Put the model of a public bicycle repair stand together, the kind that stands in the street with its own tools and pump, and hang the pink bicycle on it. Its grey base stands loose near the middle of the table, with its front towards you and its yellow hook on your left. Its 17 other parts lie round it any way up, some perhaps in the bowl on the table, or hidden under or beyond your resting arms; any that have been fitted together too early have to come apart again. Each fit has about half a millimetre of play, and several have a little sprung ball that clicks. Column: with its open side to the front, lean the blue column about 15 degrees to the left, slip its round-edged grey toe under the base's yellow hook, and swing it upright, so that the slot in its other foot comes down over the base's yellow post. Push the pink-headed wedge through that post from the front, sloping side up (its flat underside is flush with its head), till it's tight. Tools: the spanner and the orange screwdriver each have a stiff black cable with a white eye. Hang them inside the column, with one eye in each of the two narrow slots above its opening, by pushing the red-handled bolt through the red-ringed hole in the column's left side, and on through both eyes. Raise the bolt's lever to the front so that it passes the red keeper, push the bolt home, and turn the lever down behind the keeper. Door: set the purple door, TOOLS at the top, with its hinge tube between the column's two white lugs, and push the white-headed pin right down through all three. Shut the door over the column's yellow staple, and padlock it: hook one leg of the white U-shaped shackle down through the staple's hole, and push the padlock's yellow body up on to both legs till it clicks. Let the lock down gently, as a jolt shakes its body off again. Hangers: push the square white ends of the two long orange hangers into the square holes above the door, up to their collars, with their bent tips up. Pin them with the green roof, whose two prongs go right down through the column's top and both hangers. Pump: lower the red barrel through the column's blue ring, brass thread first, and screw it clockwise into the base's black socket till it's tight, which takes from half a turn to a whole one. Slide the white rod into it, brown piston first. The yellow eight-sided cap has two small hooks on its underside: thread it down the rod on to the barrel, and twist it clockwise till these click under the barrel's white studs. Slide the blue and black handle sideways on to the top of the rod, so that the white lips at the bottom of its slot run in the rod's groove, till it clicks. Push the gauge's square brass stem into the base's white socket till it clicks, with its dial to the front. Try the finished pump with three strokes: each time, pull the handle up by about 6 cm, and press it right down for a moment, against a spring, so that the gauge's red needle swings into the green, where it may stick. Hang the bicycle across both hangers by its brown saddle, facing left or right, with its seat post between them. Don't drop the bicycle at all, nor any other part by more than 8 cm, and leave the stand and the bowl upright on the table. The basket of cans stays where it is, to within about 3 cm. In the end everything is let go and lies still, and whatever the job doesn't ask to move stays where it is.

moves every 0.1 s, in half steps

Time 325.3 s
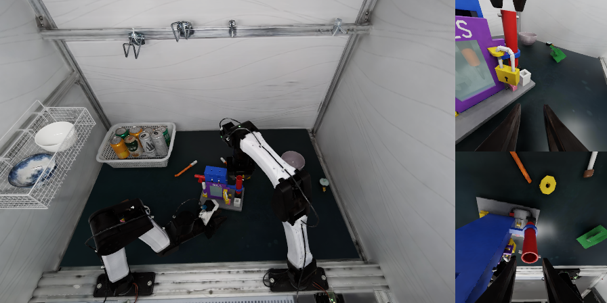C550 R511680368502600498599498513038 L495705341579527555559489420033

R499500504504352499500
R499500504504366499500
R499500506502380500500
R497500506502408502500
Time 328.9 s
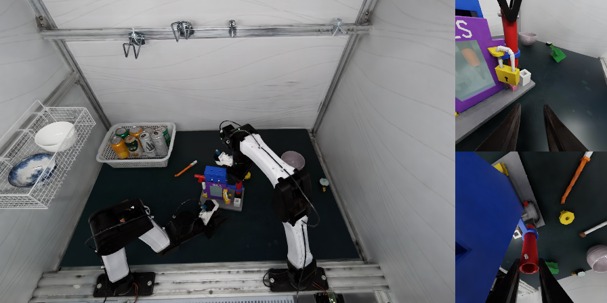C550 R511684369503600501556498583026 L495705341579527555559489420033

R500500502500554500500
R500502500500582500500
R498502500500602500500
R498502500500618502500
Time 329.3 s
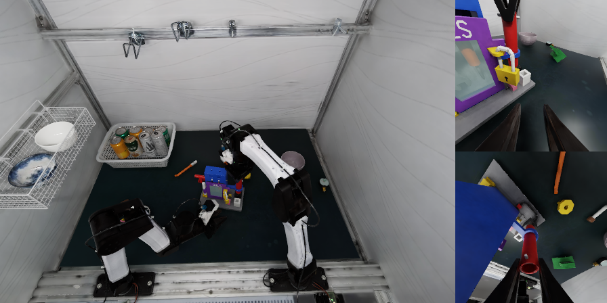C550 R511684368503600500581498558026 L495705341579527555559489420033

R500502502500626502500
R500502502500632502500
R500502502500634502500
R500502500500636502500
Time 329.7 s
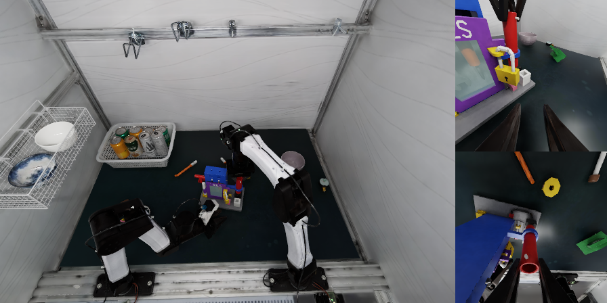C550 R511684368502600498600498502026 L495705341579527555559489420033

R500502500500638500500
R500502502498638500500
R500502502498638500500
R502502502498636500500
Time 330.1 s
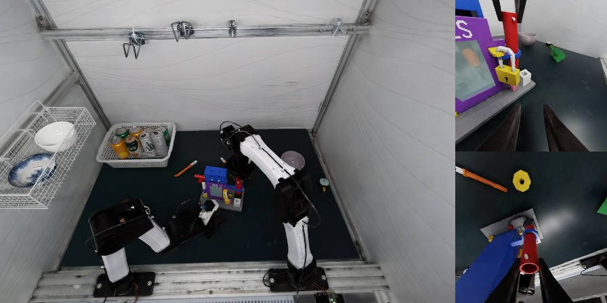C550 R510684367500600497582498442026 L495705341579527555559489420033

R500502502500634500500
R500502502500622500500
R500502502500610500500
R502502502500584498500
